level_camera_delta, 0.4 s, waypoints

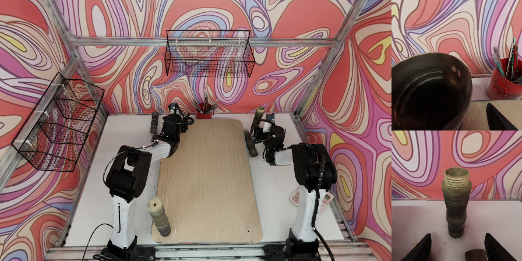R 344 791 681, -1 24 97, 100 0 1, 65. L -91 735 683, -1 30 95, 100 2 0, 67. Camera 894, 0 78 63, 100 -1 0

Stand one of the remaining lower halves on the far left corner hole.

R500500500500500500501 L482487504506450497501
